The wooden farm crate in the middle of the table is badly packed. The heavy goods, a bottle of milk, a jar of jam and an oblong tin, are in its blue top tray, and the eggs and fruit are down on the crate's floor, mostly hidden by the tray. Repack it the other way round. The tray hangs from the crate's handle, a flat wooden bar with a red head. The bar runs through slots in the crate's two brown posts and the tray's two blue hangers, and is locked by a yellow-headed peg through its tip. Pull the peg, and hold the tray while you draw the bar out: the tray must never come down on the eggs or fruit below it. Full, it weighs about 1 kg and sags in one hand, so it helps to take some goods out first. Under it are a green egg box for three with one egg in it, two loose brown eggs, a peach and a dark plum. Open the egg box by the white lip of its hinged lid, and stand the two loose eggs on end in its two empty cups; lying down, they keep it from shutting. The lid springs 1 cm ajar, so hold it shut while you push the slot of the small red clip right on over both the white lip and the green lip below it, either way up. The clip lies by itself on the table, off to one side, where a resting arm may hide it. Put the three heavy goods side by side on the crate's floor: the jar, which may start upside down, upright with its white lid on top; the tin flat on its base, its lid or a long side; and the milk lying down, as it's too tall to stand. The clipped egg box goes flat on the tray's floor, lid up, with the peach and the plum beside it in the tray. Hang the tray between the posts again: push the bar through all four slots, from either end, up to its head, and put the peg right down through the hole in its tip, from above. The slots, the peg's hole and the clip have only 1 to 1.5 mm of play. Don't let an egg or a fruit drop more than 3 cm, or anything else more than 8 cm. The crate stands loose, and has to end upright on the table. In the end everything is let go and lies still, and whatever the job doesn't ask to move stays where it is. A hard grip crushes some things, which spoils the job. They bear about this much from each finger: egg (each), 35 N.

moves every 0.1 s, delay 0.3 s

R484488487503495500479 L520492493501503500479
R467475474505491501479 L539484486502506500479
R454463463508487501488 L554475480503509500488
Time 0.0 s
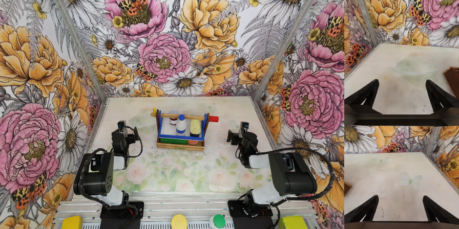C552 R599702378510538592600498491093 L435696378493527596599495509093

R451454462510486502500 L555469479505507500500
R456461462508488502500 L550473479503505500500
R458471460504489502500 L548481478501503501500
R462480461502491501500 L546484478500502501500
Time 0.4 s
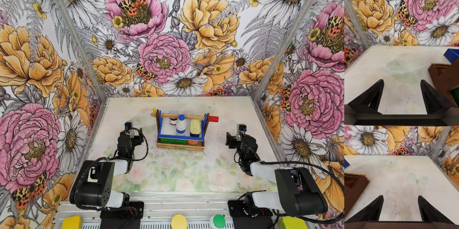C552 R588693370498531595600498502073 L449690374503524597600495498073

R466484463501492501500 L545482480500502501500
R475491470500495500500 L545480482502502501500
R481495476499497500500 L547475485504502500500
R490498485 L549474486505502500500
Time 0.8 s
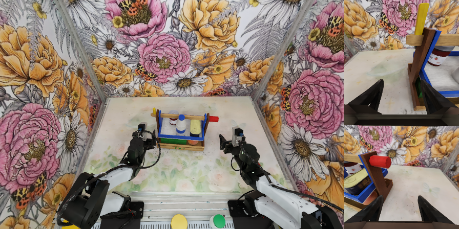C552 R571678357480519596598499520073 L470684367515521596599496485073

R496497491499501500500 L550475486504502500500
R502495496 L546479489504501500500
R503493499501503502500 L542481490503500500500
R502492500502502502500 L532484493503499499500
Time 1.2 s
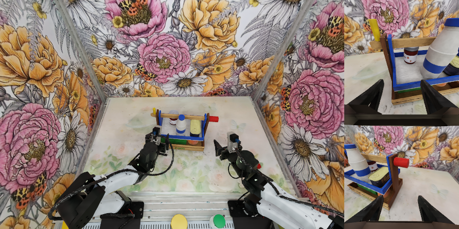C552 R563676349473519594596498528073 L489679360526520595597499474073

R501492501502502502500 L527484495503499499500
R502492501502502502500 L516486499503498498500
R501492501502502502500 L511487500502497498500
R501492501 L505488502502497498500
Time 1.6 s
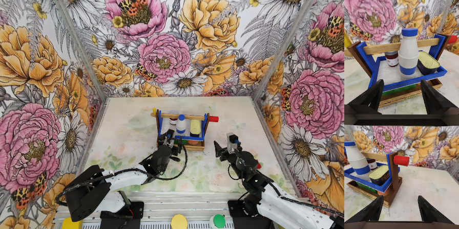C552 R563677349474520594596498527073 L505676355532518593595501468073

R500492501 L503488503502497498500
R500493501 L501490503502497498500
R500493501 L500491503502497498500
R499493501 L500490503502497498500
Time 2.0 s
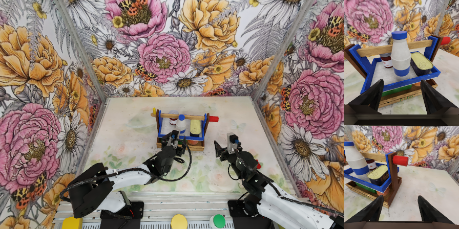C552 R564677349475519595597497526073 L508675354532518593594502467073

R499493500 L501490503502498498500
R499493500 L501491502501498498500
R499495500 L501493501
R499497501 L500497500
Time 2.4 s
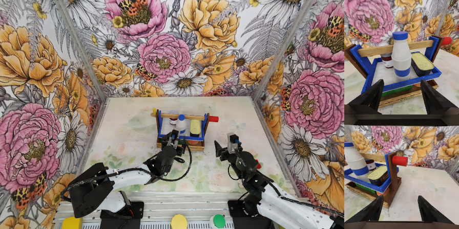C552 R564677349476519595597498525073 L508675354531517594595502468073

hold
hold
hold
hold
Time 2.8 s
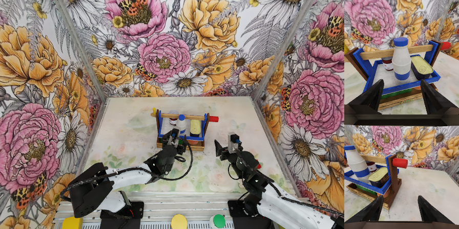C552 R564675349475518595597499525073 L509672355530515594595501470073

hold
hold
hold
hold
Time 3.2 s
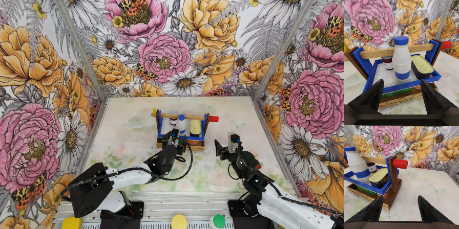C552 R564674349475517595597499525073 L508673355530516594595501470073

L503502512
L506506523
L507506521
L508507522
L509502520502502498500
L510500522503502498500
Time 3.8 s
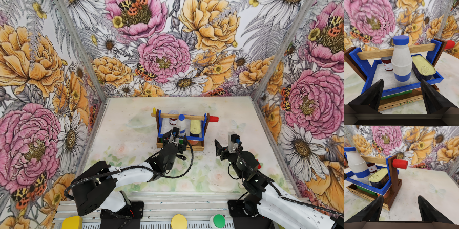C552 R564674349475517595597499525072 L509673357529517594596501470073

L508499516503502498500
L507499513502503499500
L507498512502503499500
L506499513502502499500
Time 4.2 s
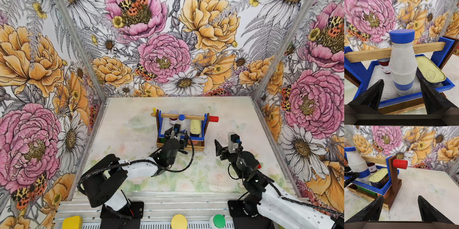C552 R564674349475517595597499525072 L511677364528518594596501472073

L506501512
L505502511
L505501511
L505500511502502499500
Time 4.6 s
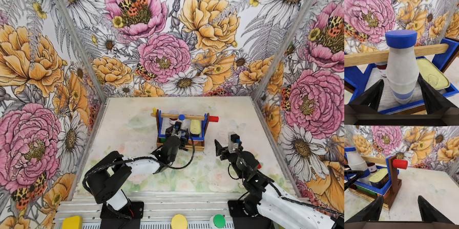C552 R564674349475517595597499525072 L512677368528518594596500471073

L504499509502502499500
L503499506502502499500
L502498504
L502498504
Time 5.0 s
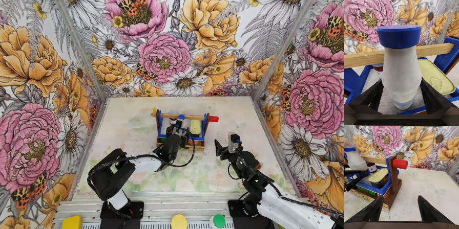C552 R564674349475517595597499525072 L513679370529518594596500471073

L502499504
L502499504
L501499503
L501498501
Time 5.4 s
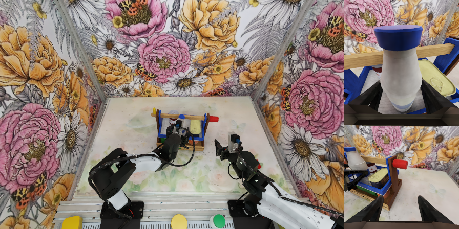C552 R564674349475517595597499525072 L513678371529518594596500470073

L501498501
hold
hold
hold
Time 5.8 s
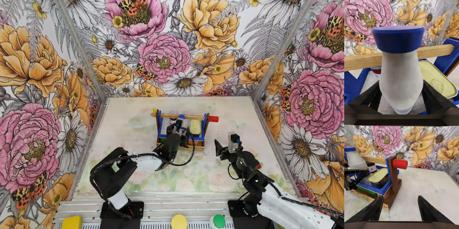C552 R564674349475517595597499525072 L514678371530517594595500469073

hold
L499501500500500501491
L499501500500500501491
L500501500500500501482
L500501499500500500482
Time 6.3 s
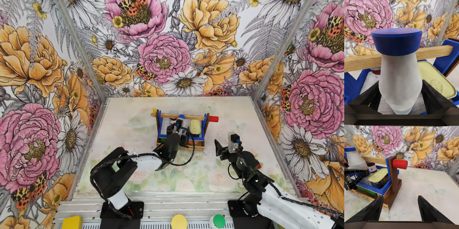C552 R564674349475517595597499525072 L514678372531516594595500469071

L500501499500500500482
L500500499500500500487
L500501499500500500491
L500501499500500500491
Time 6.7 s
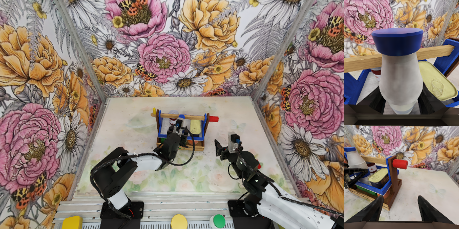C552 R564674349475517595597499525072 L514678372530516594595501469054

L500501499500500500491
hold
hold
hold
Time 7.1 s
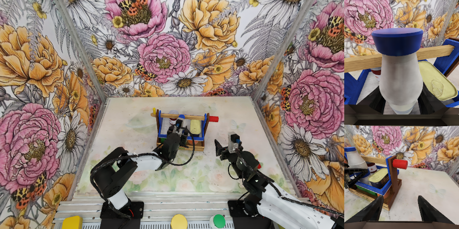C552 R564674349475517595597499525072 L514678372530516594595501469054

L500487497
L500473495
L499462491
L498451488
L497445484502499497490
L495440481503498495490
L492446482500497494490
L491452480497498494490
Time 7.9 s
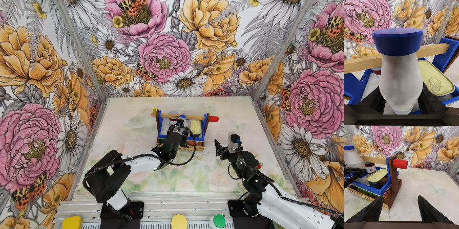C552 R564674349475517595597499525072 L514676369531522593595504468054

L489460481493498494490
L484466484491497495490
L478473488489495496490
L474479488488496496490
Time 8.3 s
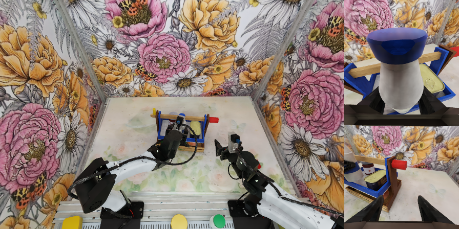C552 R564674349475517595597499525072 L512667364529526592595504469054

R488499501499501500500 L470484487486496496490
R475497502499503501500 L466486487485496496490
R463496505499506501500 L462490487483495497490
R463494507499511502500 L460495487481496497490
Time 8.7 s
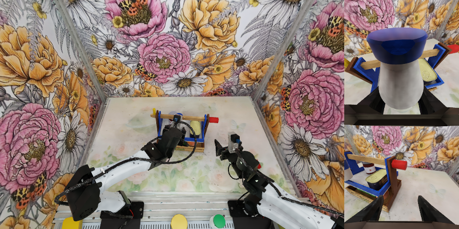C552 R563674349475517595597499526072 L507665360527539588595502470054

R462490510501516503500 L457501487479496498490
R460487511501518504500 L456507486478496499490
R456485514502519505500 L458511485477496499490
R455489515501520504500 L460514485477497499490
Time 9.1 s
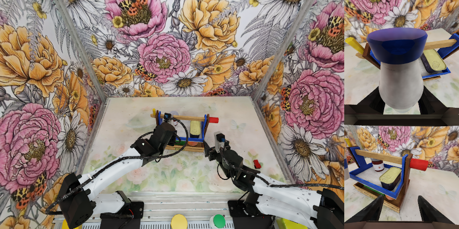C552 R549676349473522594596496529072 L497667357522554581597499474054

R455495515500519503500 L462516488477497499490
R456501515499519501500 L463518491477498500490
R461509515498518499500 L466522493477499501490
R464514516498517497500 L468525494476500501490
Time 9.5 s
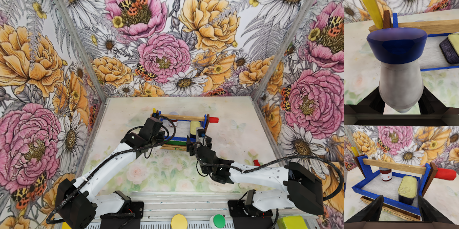C552 R526671353483521596599499517072 L480676354515576564598495483054

R474519519497516495500 L470525494476500501490
R480521523497515494500 L471524494476500501490
R492521524498512493500 L472523495477500502490
R501520524498510493500 L471524495476500502490
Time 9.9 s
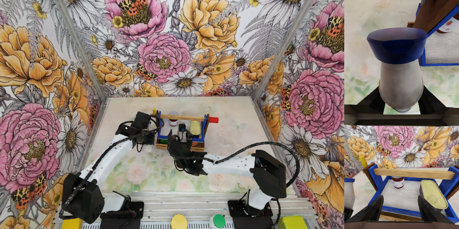C552 R507670359495520598600505504072 L467686354510590543599493491054

R510518521498507492500 L471525494475500503490
R512514520498506493500 L470525493474499504490
R510512514498504494500 L472523491475499504490
R507512510498503494500 L474521488475499504490
